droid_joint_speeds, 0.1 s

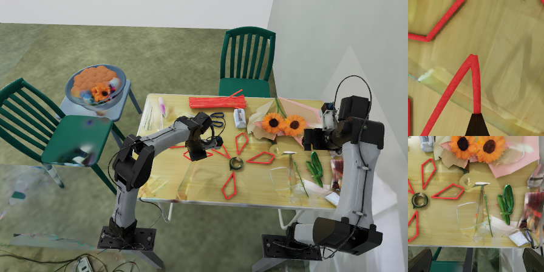R joints -12 77 97 -84 -6 -12, 273 -353 317, 46 1 -89, 1 -100 0, 92. L joints -35 117 91 -56 6 36, 334 53 77, 5 -17 -98, -95 -32 0, 2. Camera -185 1 985, 57 3 -82, 5 -100 -1

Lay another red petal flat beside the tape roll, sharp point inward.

[0.00, 0.00, 0.00, 0.00, 0.00, 0.00, 0.00, -0.24, 0.12, 0.07, 0.09, -0.04, -0.43, 1.00]
